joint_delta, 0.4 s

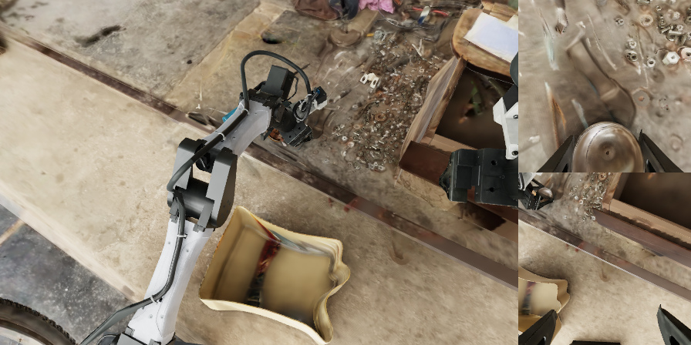R joints -13 78 100 -85 -7 -11, 278 -262 318, 47 2 -88, 0 -100 -2, 92. L joints -17 155 136 -37 21 33, 596 -21 24, 39 -49 -78, -82 -57 -6, 58. Camera 9 2 729, 53 9 -85, 12 -99 -3

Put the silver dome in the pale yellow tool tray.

L495375385546486482478
